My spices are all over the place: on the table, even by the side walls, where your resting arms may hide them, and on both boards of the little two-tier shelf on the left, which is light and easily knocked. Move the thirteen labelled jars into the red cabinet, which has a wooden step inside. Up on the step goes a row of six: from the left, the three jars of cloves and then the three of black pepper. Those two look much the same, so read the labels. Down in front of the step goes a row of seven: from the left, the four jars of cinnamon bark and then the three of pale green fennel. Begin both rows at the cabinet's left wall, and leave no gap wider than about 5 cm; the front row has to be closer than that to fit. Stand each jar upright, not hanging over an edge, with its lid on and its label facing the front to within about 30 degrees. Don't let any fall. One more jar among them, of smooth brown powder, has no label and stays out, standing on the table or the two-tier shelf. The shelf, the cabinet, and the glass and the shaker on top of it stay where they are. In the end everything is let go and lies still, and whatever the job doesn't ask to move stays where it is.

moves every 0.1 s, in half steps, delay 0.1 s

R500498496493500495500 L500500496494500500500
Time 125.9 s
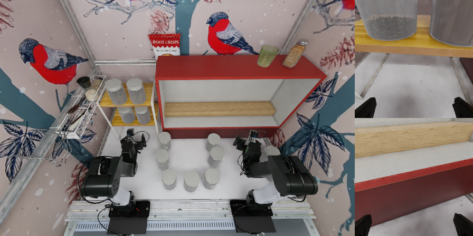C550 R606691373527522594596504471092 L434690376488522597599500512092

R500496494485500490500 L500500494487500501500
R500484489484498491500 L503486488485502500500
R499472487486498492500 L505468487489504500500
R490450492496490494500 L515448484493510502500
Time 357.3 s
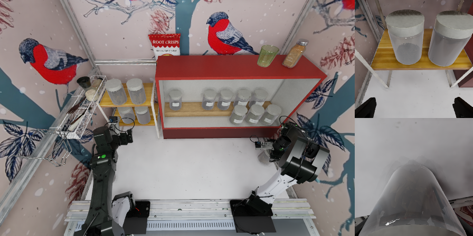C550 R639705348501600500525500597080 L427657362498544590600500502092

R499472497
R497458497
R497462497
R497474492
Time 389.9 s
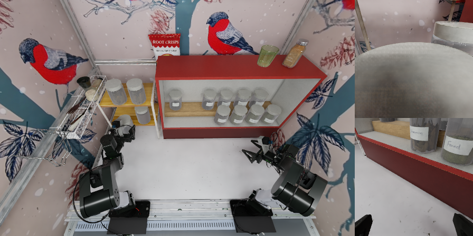C550 R600684354437527573576502565091 L428670378516510598599495484080

L581442470527530507500
L584438473531532508500
L586448478531534508500
L586454483529534507500
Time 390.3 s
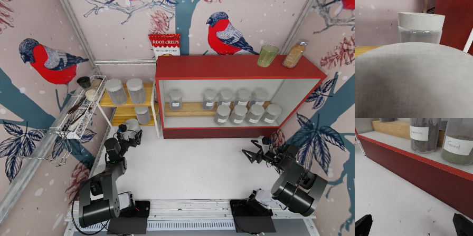C550 R600684354437527573576502565091 L440672373531511595595493470080

L588456485530534505500
L589458488530534505500
L588462490531532504500
L587462492529532503500
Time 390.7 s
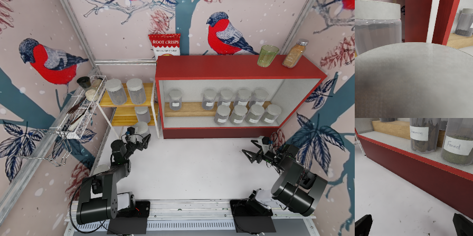C550 R600684354437527573576502565091 L454675369547510588588493454080

L585460491532532502500
L585458491532532502500
L586450495534532501500
L587444498537534500500
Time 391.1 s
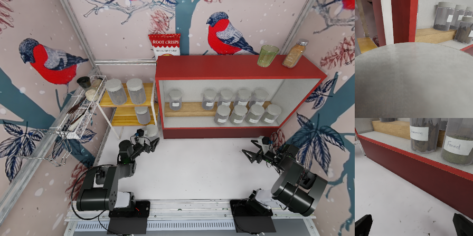C550 R600684354437527573576502565091 L467678367561510578579492439080

L587444498538534498500
L588442501538532496500
L589444499536532495500
L589446497535532494500
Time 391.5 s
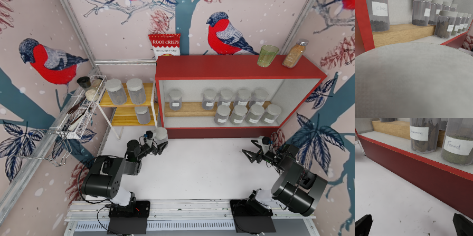C550 R600684354437527573576502565091 L483682364576510565565492425080

L588450494535532492500
L588456494533532492500
L589460492532532491500
L589460492532532491500
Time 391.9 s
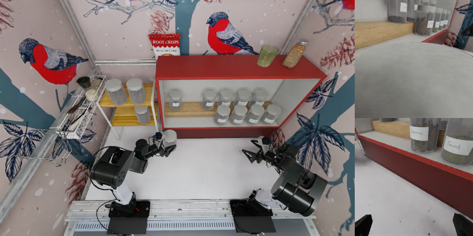C550 R600684354437527573576502565091 L496686361585510551552491415080

L590460490530532488500
L590464490530532488500
L589468488528532490500
L589470486527532487500
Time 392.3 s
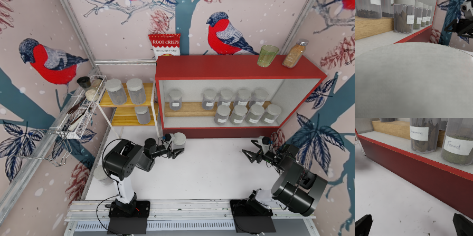C550 R600684354437527573576502565091 L507689358592509538539491408080

L588470485527532487500
L588476483525532486500
L588480483522532487500
L589482482522532487500
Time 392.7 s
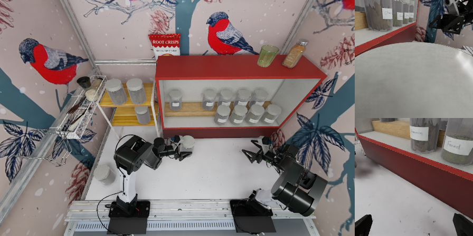C550 R600684354437527573576502565091 L521693355597509521521490403080

L589486482520532488500
L588494479517532490500
L586498478515532489500
L586502478515530489500
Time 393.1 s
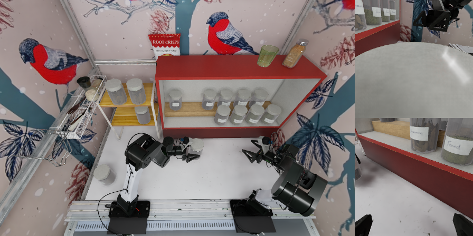C550 R600684354437527573576502565091 L533696352599508507507490401080

L584504479516530487500
L578500482517526485500
L559494487519520486500
L548494489516516487500
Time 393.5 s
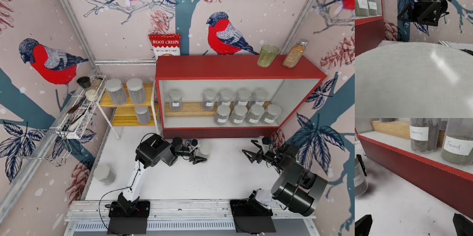C550 R600684354437527573576502565091 L545702348599507492492490401080

L542492493517514485500
L541494495519512486500
L537494493517510485500
L528484494517508485500
